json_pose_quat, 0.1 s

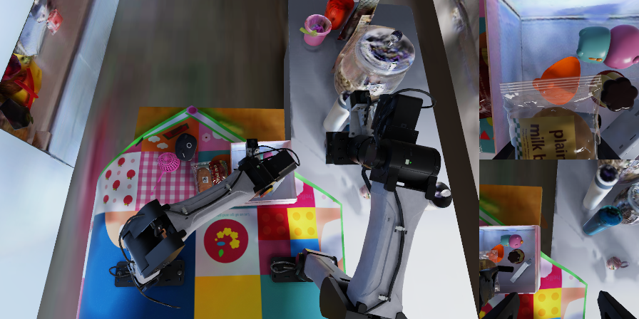R 281 -277 303, 49 0 -87, 0 -100 1, 71. L 262 -73 81, 31 4 -95, 3 -100 -3, 57. Camera 43 -26 889, 33 -2 -94, -2 -100 1
{"right": {"position": [0.281, -0.277, 0.303], "rotation": [0.002, 0.968, 0.001, 0.252], "gripper": 0.071}, "left": {"position": [0.262, -0.073, 0.081], "rotation": [0.019, -0.987, -0.010, -0.157], "gripper": 0.057}}

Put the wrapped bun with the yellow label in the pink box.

{"right": {"rotation": [0.002, 0.968, 0.002, 0.252]}, "left": {"position": [0.267, -0.080, 0.069], "rotation": [0.010, -0.986, -0.013, -0.169], "gripper": 0.016}}
